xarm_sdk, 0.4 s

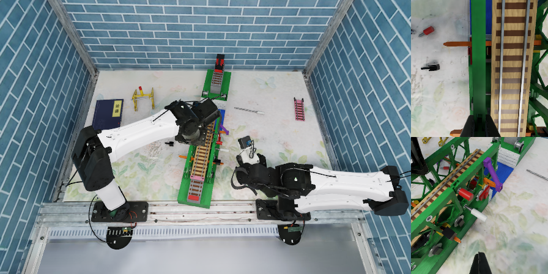R 142 -124 183, 72 34 -60, 42 -91 -2, 0. L 234 36 162, 31 -5 -95, -19 -98 -1, 12. Camera -171 13 890, 49 -3 -87, -1 -100 2
right.set_servo_cartesian([142.0, -123.9, 183.3, -178.4, -53.1, 23.4])
right.set_gripper_position(0)
left.set_servo_cartesian([233.7, 36.4, 162.1, -179.1, -18.5, -11.2])
left.set_gripper_position(106)

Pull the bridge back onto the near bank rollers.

right.set_servo_cartesian([158.9, -133.4, 173.2, -177.4, -55.5, 40.9])
left.set_servo_cartesian([235.7, 36.0, 163.0, -179.1, -18.7, -11.2])
left.set_gripper_position(0)
